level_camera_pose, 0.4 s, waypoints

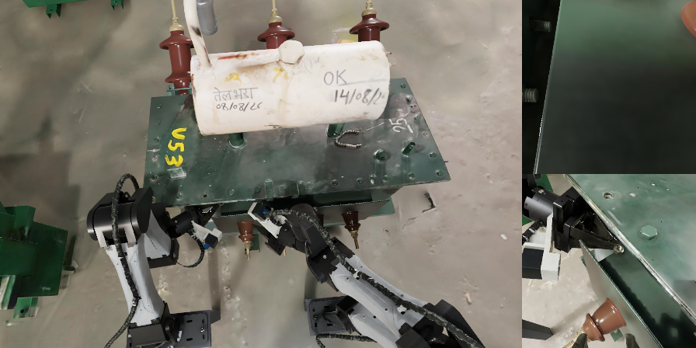R -18 769 181, -73 55 41, 50 2 87, 24. L -152 878 264, 79 22 57, -7 96 -27, 6. Camera 803, -1 92 38, 100 1 0
R496692295427555541550502587024 L462719316579522557493596473006

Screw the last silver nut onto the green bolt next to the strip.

R495689296425551542550500587024 L460719314579522558493596473000
